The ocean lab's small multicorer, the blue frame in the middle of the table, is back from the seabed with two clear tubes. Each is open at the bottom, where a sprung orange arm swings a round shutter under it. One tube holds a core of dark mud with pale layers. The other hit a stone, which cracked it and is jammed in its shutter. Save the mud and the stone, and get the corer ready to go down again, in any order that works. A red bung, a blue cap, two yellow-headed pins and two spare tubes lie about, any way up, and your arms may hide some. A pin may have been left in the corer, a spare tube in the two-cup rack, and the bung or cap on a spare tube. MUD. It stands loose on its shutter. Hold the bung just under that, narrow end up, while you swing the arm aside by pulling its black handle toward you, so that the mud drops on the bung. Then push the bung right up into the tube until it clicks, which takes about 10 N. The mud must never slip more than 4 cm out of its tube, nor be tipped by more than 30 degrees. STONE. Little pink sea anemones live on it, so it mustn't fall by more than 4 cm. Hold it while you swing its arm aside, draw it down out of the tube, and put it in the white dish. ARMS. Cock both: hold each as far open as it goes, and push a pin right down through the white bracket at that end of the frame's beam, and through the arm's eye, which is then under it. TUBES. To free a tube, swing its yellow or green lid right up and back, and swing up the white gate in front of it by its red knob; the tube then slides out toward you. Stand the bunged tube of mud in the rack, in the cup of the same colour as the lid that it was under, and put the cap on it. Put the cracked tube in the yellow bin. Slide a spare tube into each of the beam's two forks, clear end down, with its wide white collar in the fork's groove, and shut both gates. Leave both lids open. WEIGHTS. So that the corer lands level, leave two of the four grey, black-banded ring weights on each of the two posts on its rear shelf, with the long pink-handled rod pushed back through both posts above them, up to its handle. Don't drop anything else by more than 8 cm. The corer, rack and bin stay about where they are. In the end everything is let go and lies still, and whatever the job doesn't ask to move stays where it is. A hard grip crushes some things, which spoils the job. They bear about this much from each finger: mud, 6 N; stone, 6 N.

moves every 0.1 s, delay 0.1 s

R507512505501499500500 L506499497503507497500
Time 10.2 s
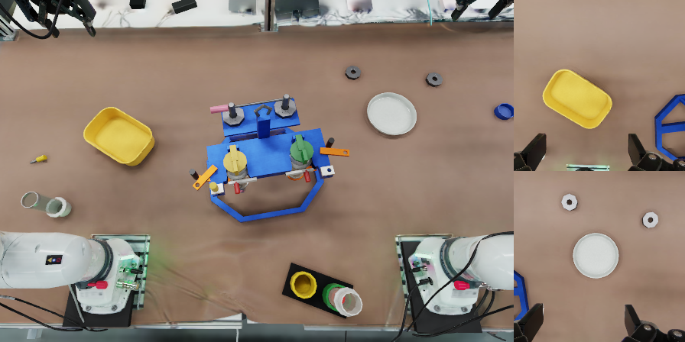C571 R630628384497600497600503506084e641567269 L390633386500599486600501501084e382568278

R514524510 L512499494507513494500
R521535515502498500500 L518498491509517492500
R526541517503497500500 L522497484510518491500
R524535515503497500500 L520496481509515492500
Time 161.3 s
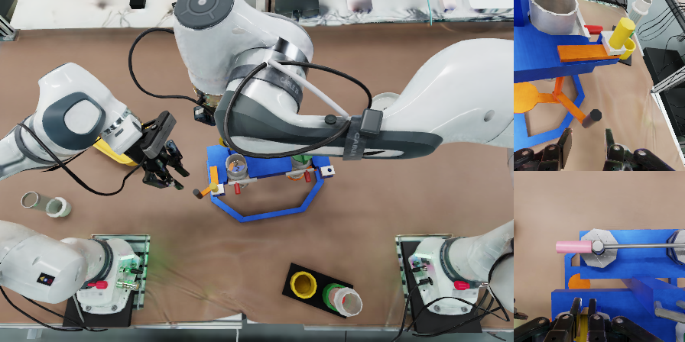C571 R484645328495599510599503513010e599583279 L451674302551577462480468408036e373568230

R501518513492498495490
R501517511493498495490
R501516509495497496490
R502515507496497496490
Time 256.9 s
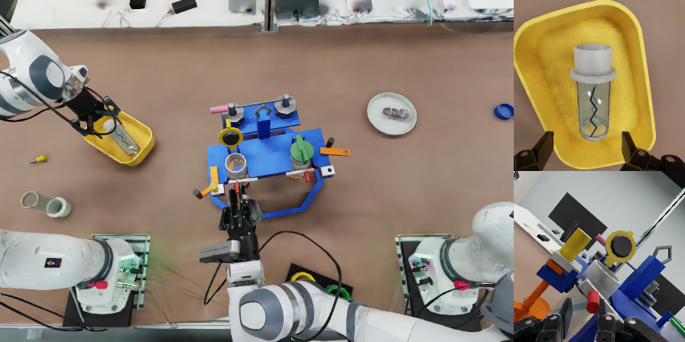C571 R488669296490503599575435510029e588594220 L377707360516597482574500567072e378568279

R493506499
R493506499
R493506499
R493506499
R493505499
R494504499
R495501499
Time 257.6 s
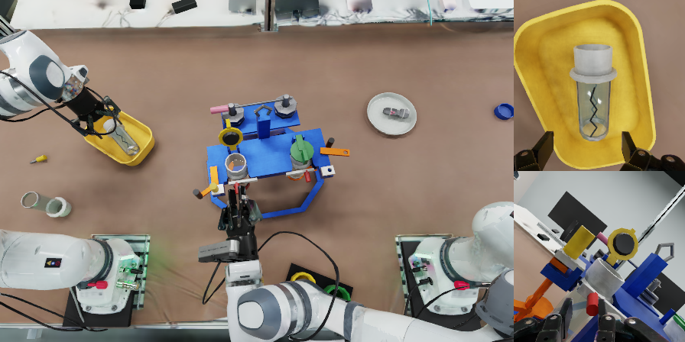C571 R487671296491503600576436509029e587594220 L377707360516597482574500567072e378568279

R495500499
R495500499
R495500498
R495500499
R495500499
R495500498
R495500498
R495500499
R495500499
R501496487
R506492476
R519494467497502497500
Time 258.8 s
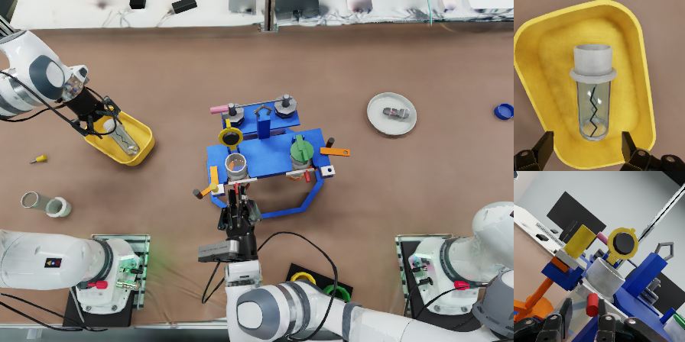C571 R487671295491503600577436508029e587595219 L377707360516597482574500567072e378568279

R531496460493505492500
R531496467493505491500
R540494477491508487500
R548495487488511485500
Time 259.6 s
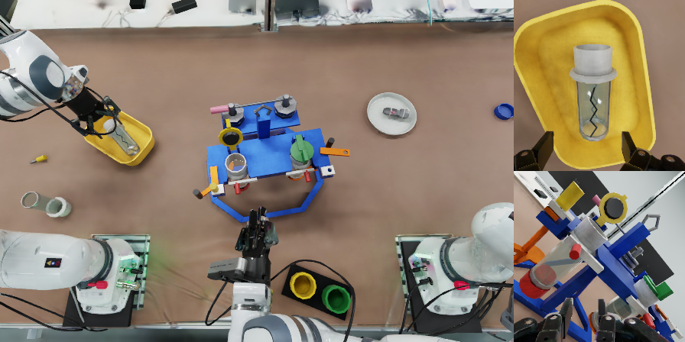C571 R505673281511522597563423510029e594588221 L377707360516597482574500567072e378568279

R561498493480509480500
R561498494480509481500
R560498495479508481500
R560497495478507482500
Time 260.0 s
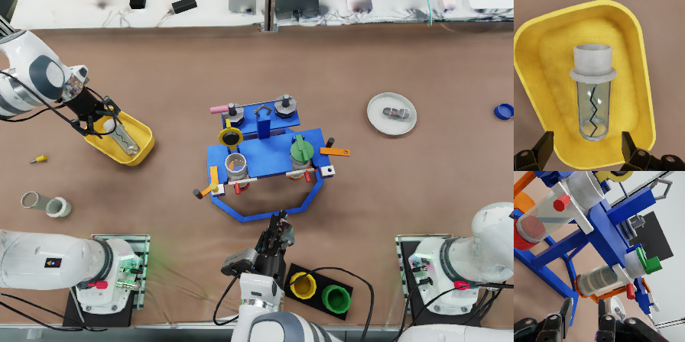C571 R518674279526537589551416520029e599582226 L377707360516597482574500567072e378568279

R559497496477506482500
R559496496476506483500
R559496497476505484535
R558495497475504485535
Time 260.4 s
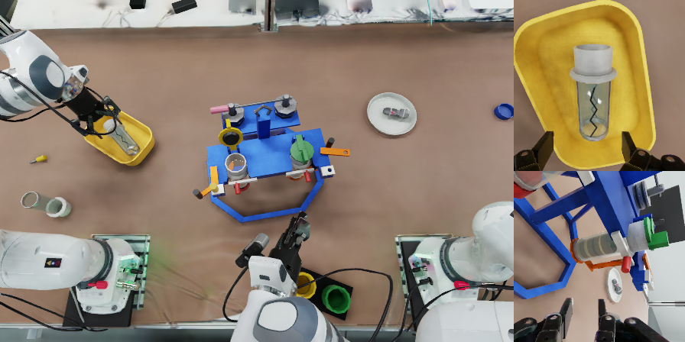C571 R531674278539550577540415535029e604577233 L377707360516597482574500567072e378568279

R558495498474503486534
R558495498474502487522
R557494500473501488508
R557494501472500489500
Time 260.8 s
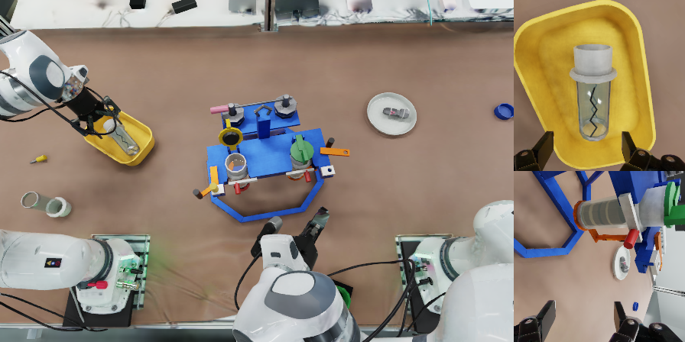C571 R543674277548562562532422554064e612572241 L377707360516597482574500567072e378568279

R556494502471500491500
R556494502471499492500
R554494503471498494500
R553494502470497496500
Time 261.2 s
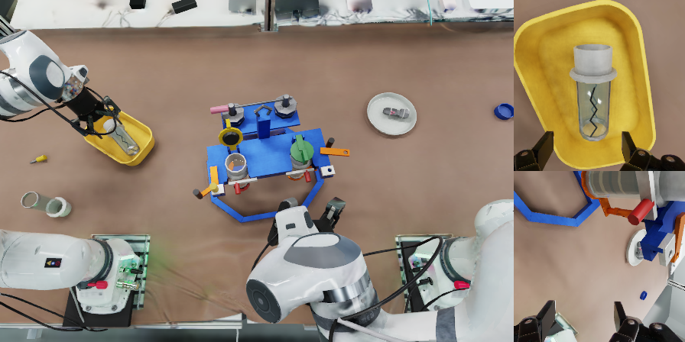C571 R554672279554572543527436572064e622568250 L377707360516597482574500567072e378568279

R551495503470496498500
R549495503470496500500
R547496504470495502500
R545496504469494504500
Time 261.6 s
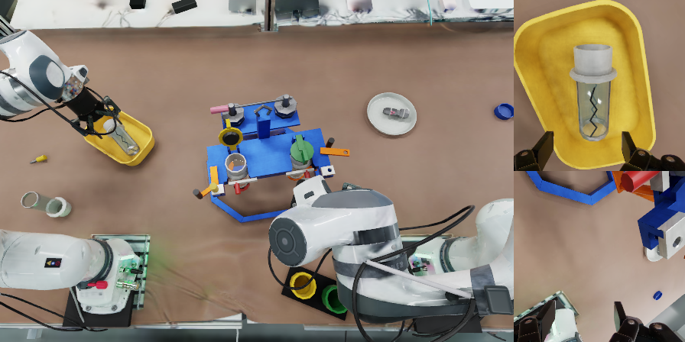C571 R564670283554581524526457587064e634566260 L377707360516597482574500567072e378568279

R542497505470493507500
R539497505470492509500
R535498505471491511500
R531498504472490513500
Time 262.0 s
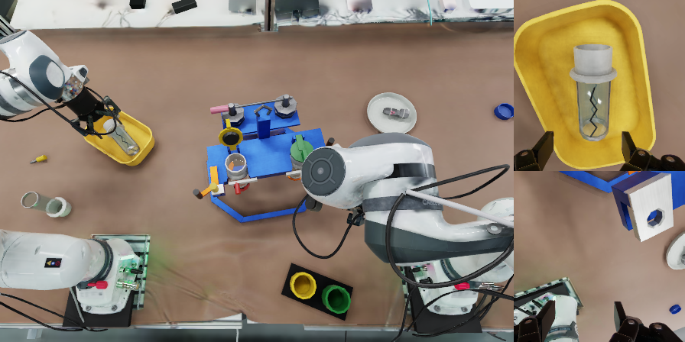C571 R572667289548588504523483596064e649568269 L377707360516597482574500567072e378568279

R527499505474489516500
R524500506476489518500
R521500508478488520500
R518501511480487521500
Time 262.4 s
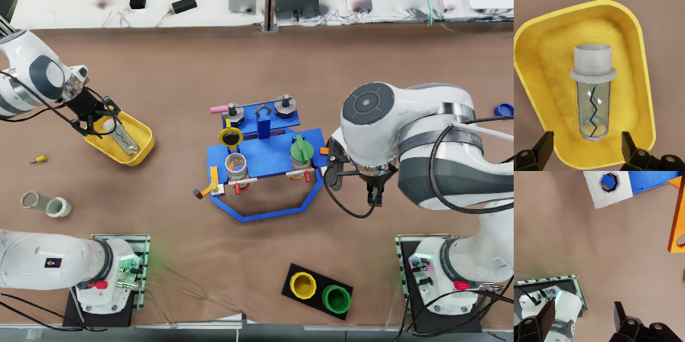C571 R577665295534593487517508598064e665573277 L377707360516597482574500567072e378568279

R515502513482486522500
R512503516485485523500
R508504517488485524500
R505505518490485525500
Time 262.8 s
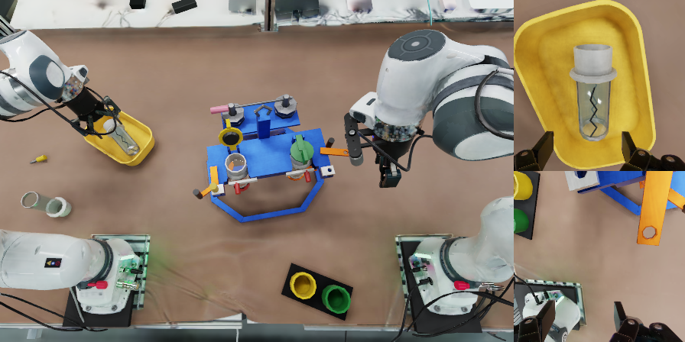C571 R579664304515595473504526596064e679581282 L377707360516597482574500567072e378568279

R501506518492485526500
R499506518493485526500
R495507518495485527500
R492507519496485527500
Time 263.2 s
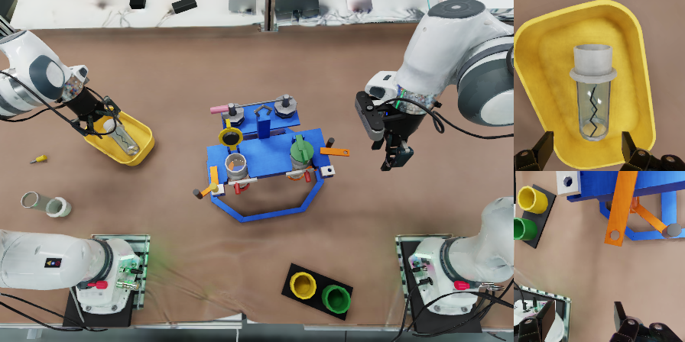C571 R579664314495594467487532594064e690590286 L377707360516597482574500567072e378568279

R488507521498485528500
R485507522500485528500
R481508523502486528500
R477508522503487527500
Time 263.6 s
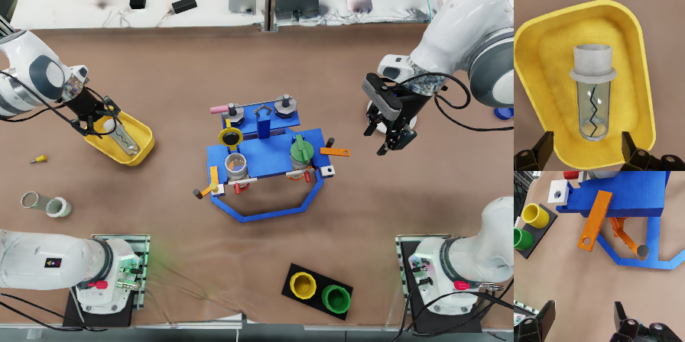C571 R576666325474591466471526592064e697601289 L377707360516597482574500567072e378568279

R474509520503488526500
R470510518504488525500
R468510516504489523500
R467511513505489522500
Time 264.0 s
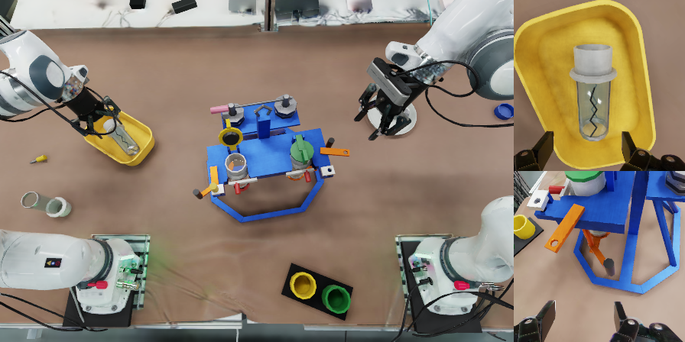C571 R571668337456584469461513591064e702611293 L377707360516597482574500567072e378568279

R467513506504490518500
R467516499504491516500
R469517489502492511500
R471518482502493508500
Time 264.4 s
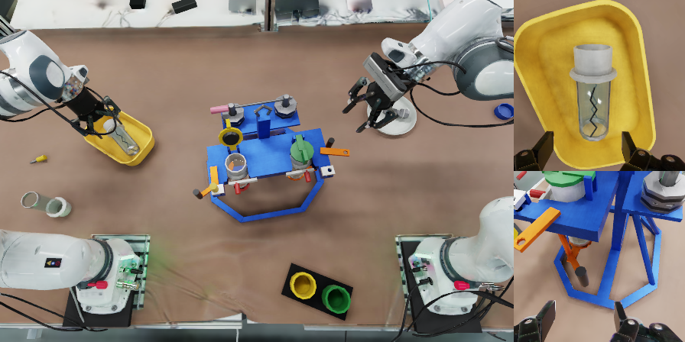C571 R565673343446579471457503590064e702618298 L377707360516597482574500567072e378568279

R473518477501493505500
R474518474501493504500
R476517472501494504500
R478517472501494504500
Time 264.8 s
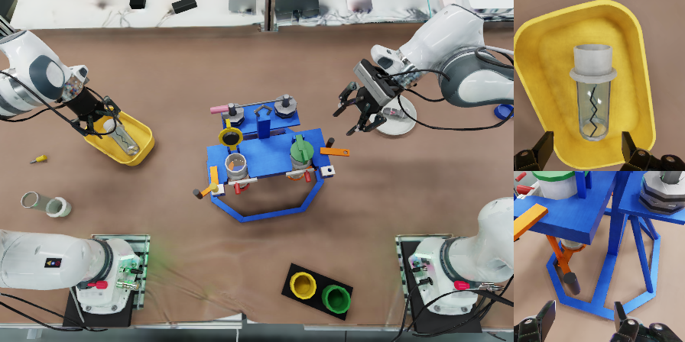C571 R560678343445578471456502590064e700621302 L377707360516597482574500567072e378568279

R480516472500495503500
R482514472500495503500
R482511473500495503500
R484508474500496503500
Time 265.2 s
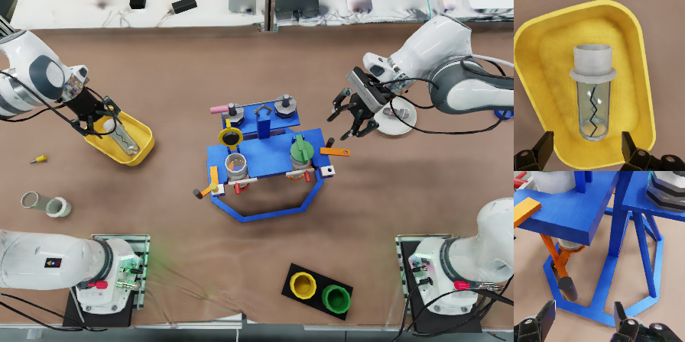C571 R557682341444578471455501589064e699622304 L377707360516597482574500567072e378568279

R485507474500496503500
R485507474500496502500
R485508474500496502500
R484509473500496502500
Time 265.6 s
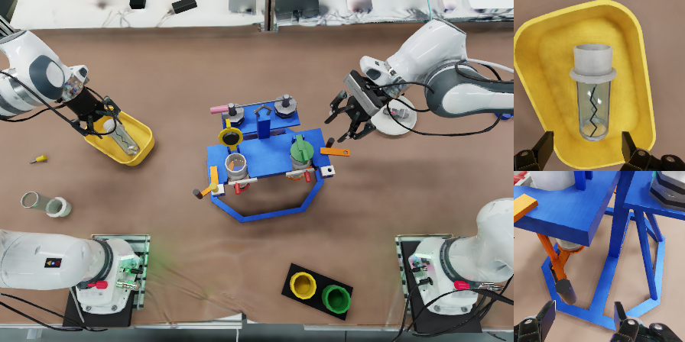C571 R556684341444578471455501589064e698622305 L377707360516597482574500567072e378568279

R485507474500496502500
R487505475499497502500
R488503476499497502500
R489502477500497502500
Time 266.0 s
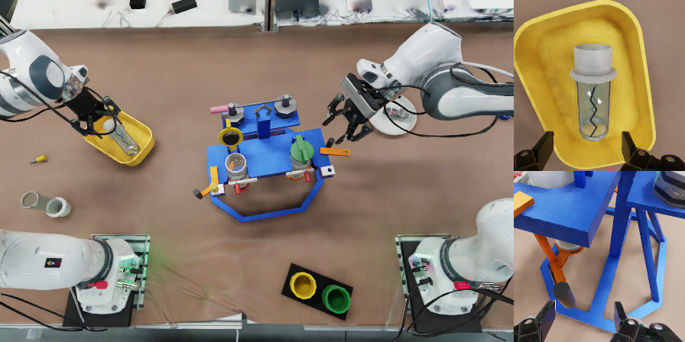C571 R554685340444578471455501589064e698622305 L377707360516597482574500567072e378568279

R490502476500496502500
R490502476500496502500
R490502476500496502500
R490502476500496502500
R490502476500496502500
R490501478499497503500
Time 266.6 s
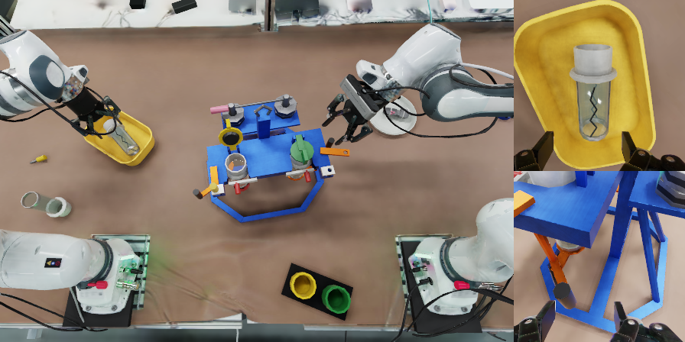C571 R554686338445578471453500588064e698623306 L377707360516597482574500567072e378568279

R492498485498498503500
R495497492498499503500
R498498498
hold
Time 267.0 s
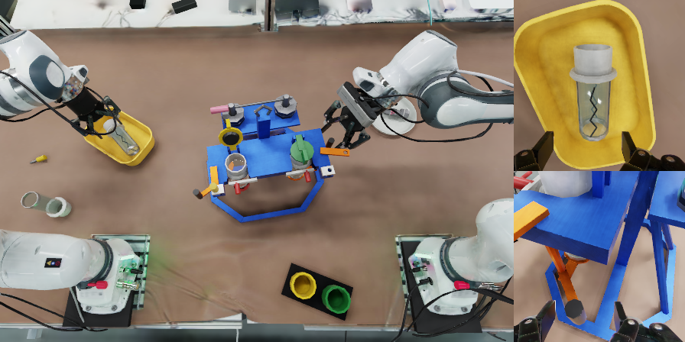C571 R552685334444577469452500588064e698625306 L377707360516597482574500567072e378568279

hold
hold
hold
R502500498500500500472 L503487493497500502500
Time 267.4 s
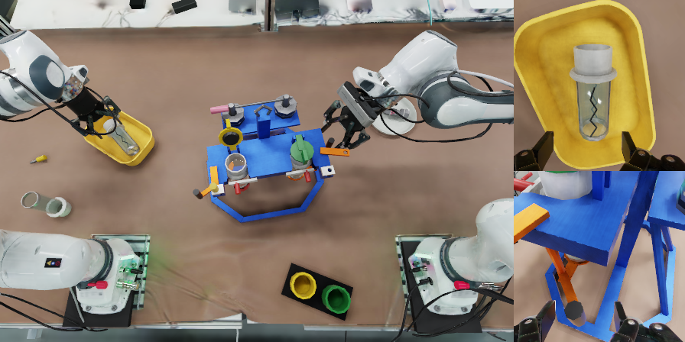C571 R552685334444576469452500588064e698626307 L377707360516597482574500567072e378568279

R504500495500500500472 L506475485494500505500
R504500495500500500473 L506475486495500505500
R505500494500500500489 L506466482495500508500
R506500494 L506460478494500510500
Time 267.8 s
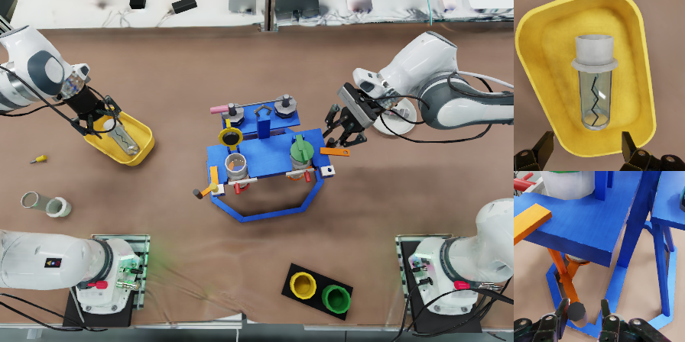C571 R552685333444576469451500587036e698626306 L379702358515596476575505566072e379568276

R506499495 L506459476494500510500
R506499494 L508456475494500511500
R506499493 L508455473493500512500
R506498493 L508454471493500512500
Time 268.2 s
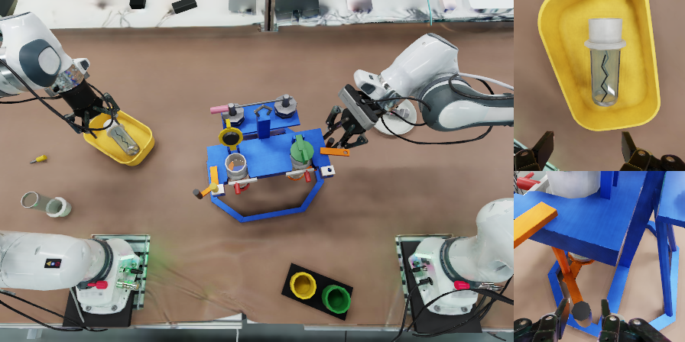C571 R552686332444576468451500587036e699627306 L382691352509594468574515565072e379566270

R505498494 L509454472493500513500
R504497496 L509454472494500513500
R504497498 L509455472494500514500
R503497499 L505466479496500512500
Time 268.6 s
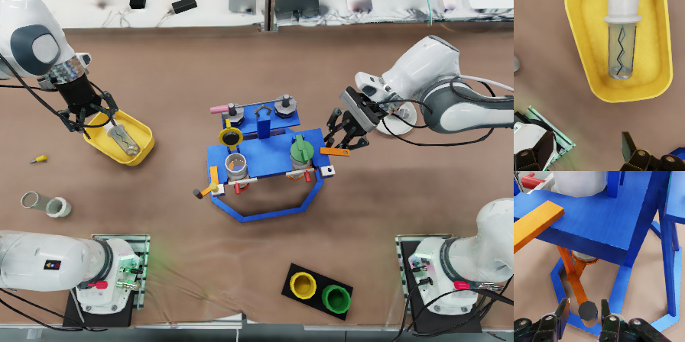C571 R553686331444576468451500587036e700627305 L387679344501591460573527563072e380565263

R503497499 L506466480497501512500
R503497499 L506465479497501512500
R503497499 L508461475496501514500
R503497499 L505468481498501512500
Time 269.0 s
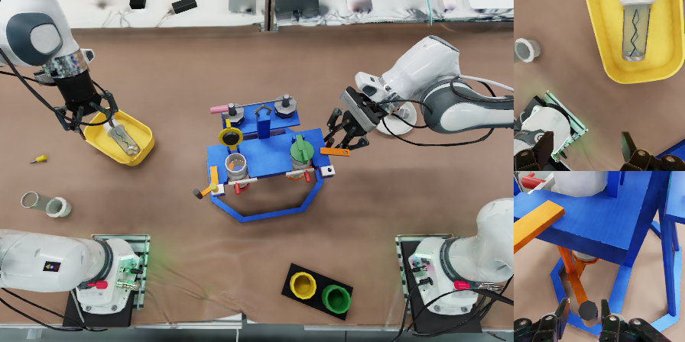C571 R553686331444576468451500587036e700627305 L391669338494589454572536560072e380565259

R503497499 L506467481498501513500
R502498498 L507465479498501513500
R501499499 L509461476497501514500
L506469482499501512500
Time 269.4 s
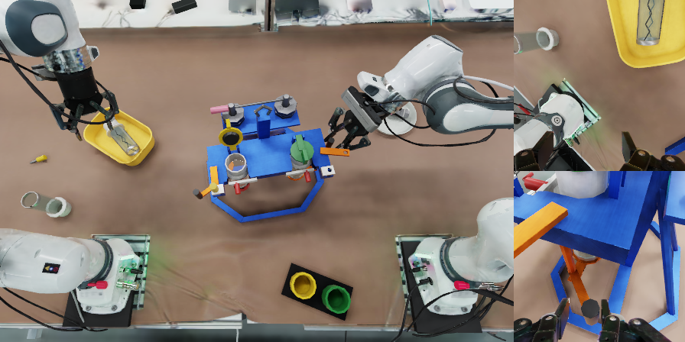C571 R554685331443576469452500588036e701627304 L395660331487585449569545557072e381564256

L507468482500502513500
L508467481500502513500
L511463478499502514500
L507470483501502513500
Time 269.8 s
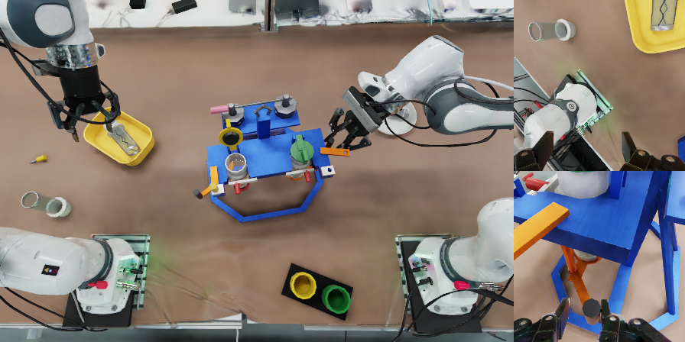C571 R554685331443576469452500588036e701627304 L401651325480581445567552553072e382564254

L509470483501502513500
L510469482501502514500
L513465479501502515500
L510471485502502512500
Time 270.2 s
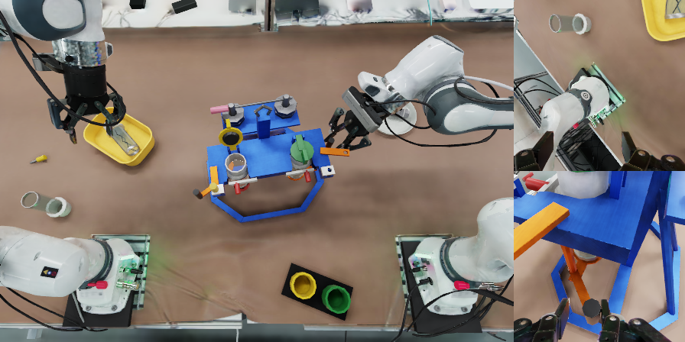C571 R554685331443576469452500588036e701627304 L406642319472577443563560550072e383564253

L512471485503502512500
L514471483503502513500
L517468480503503514500
L514474485503502512500
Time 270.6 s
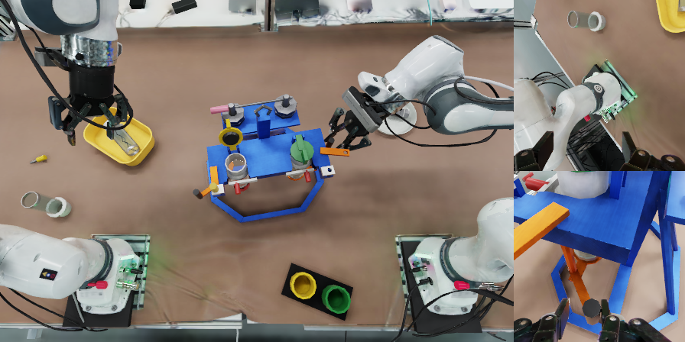C571 R554685331443576469452500588036e701627304 L411634313463574443559566547072e384565252

L517474486504503512500
L520474485504502513500
L524472483503503514500
L520478488503502512500
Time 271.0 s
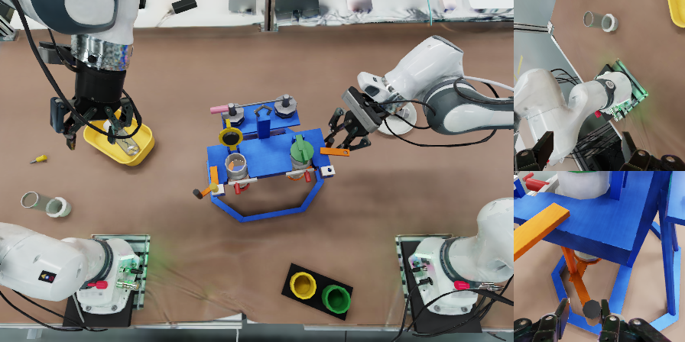C571 R554685331443576469452500588036e701627304 L417626307454570446555570545072e385565252

L524479489504503512500
L527479488504503512500
L531476486504503513500
L526481489504502511500
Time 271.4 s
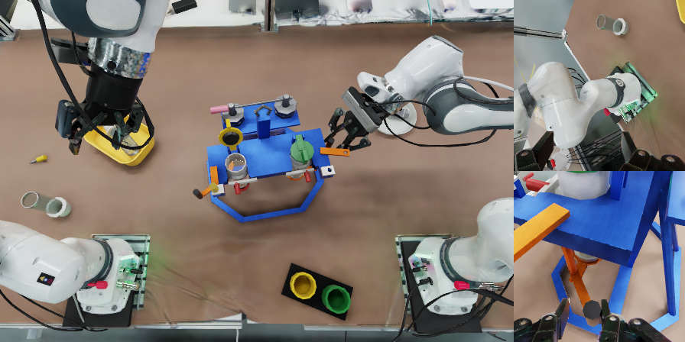C571 R554685331443576469452500588036e701627304 L425620302445566449550575544072e388565254

L530482489506503511500
L533482488507503512500
L537480485507504513500
L531484489506504511500
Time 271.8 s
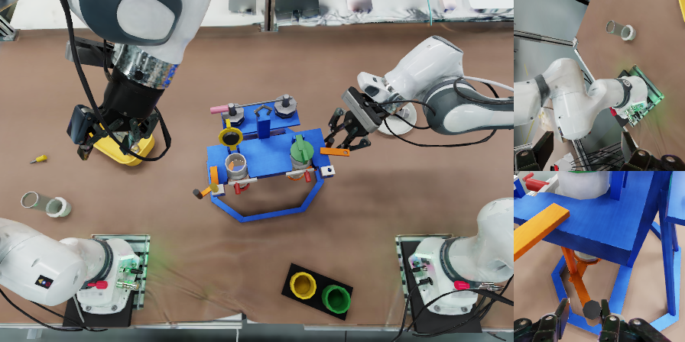C571 R554685331443576469452500588036e701627304 L433614296436563455545578544072e392565258

L534486489508505511500
L536488489510505512500
L540487488511506513500
L532490492510505511500
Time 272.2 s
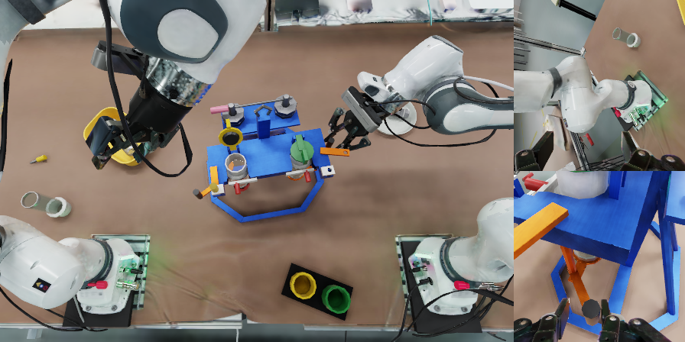C571 R554685331443576469452500588036e701627304 L443610291428558462541579545072e398567263

L535492494512507511500
L537495496514508512500
L538495495515508512500
L544499494518510512500
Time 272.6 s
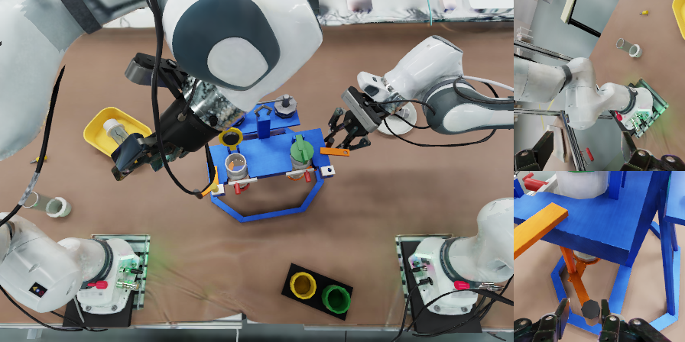C571 R554685331443576469452500588036e701627304 L452608286421554472537580548072e407570268

L547503494519511512500
L542505496518509510500
L544509495519510509500
L545513496521511508500
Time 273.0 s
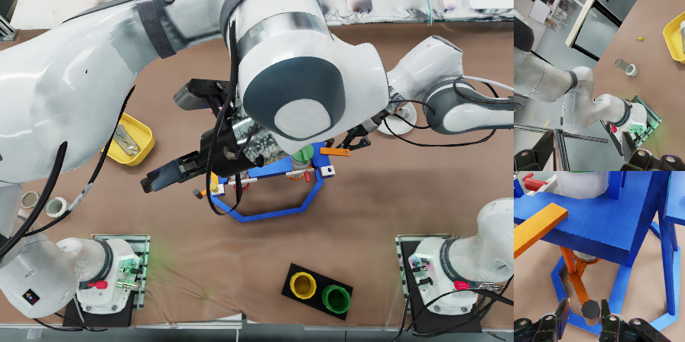C571 R554685331443576469452500588036e701627304 L463610283413548488535576554072e419577272

L537511498518509506500
L538516495519510505500
L539520496521510505500
L532516497519508504500
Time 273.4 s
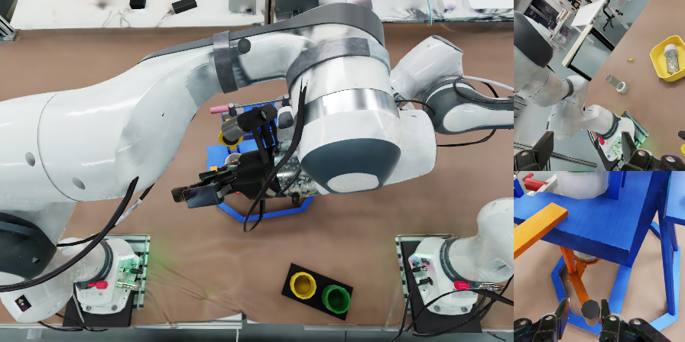C571 R554685331443576469452500588036e701627304 L473615282410543505537570561072e431585271

L533521495520510503500
L534526496522511502500
L528523497520509501500
L528528497520510500500
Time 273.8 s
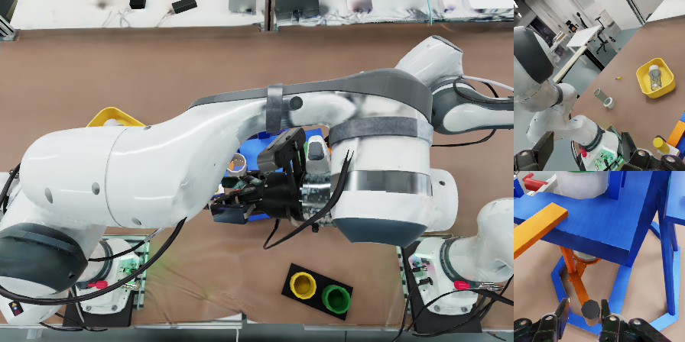C571 R554685331443576469452500588036e701627304 L481622281409537521541563566072e439591268

L529533498521512498500
L527531501519511497500
L525536501520512497500
L523539502521514497500
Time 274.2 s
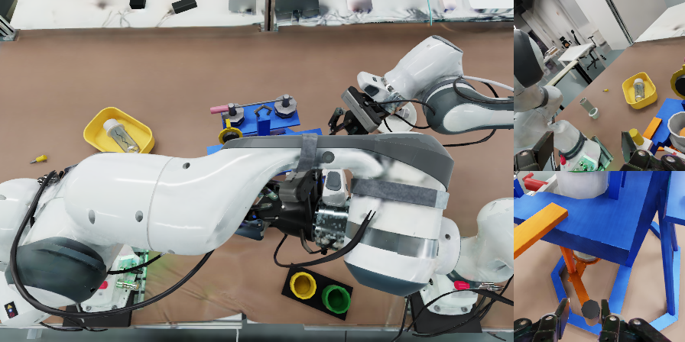C571 R554685331443576469452500588036e701627304 L488631280412533533547555570072e443596265

L521539504521514496500
L518541505520515496500
L517542506520515495500
L516543507520516495500
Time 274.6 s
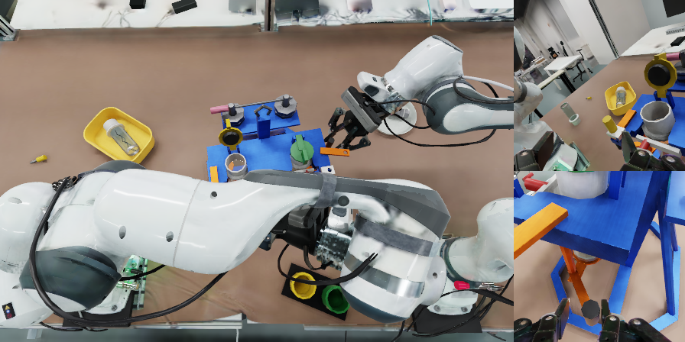C571 R554685331443576469452500588036e701627304 L493644281417530546555544571072e446598263

L514545508520516494500
L513546509519516494500
L512546509519516493500
L509532508516513494500
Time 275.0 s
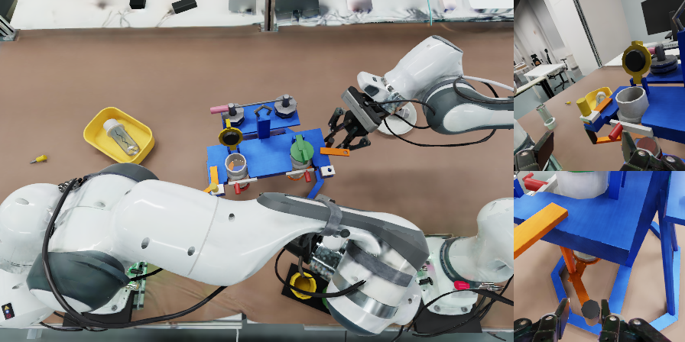C571 R554685331443576469452500588036e701627304 L496658283424526559564533569072e447600263

L508532509515513493500
L509534510515514492500
L509539511515515492500
L508543512515516492500
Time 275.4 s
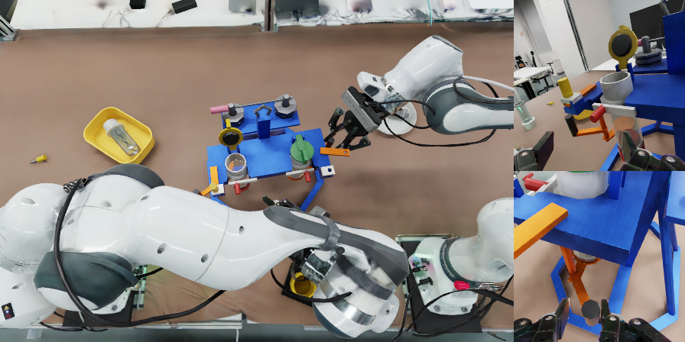C571 R554685331443576469452500588036e701627304 L497669285430524567571524566072e448601263

L507546512514516492500
L506539510513514492500
L506537510512514492500
L506536510512514491500e501498486
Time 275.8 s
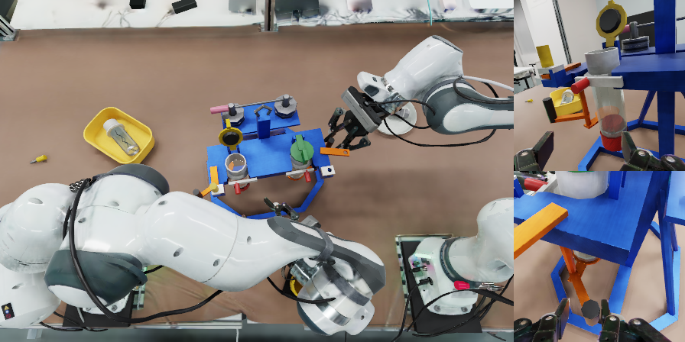C571 R554685331443576469452500588036e701627304 L497683288437521575578516561072e449603263

L506534510511514491500e500497484
L506531509510514492500
L506518506509512493500
L506514507508511494500
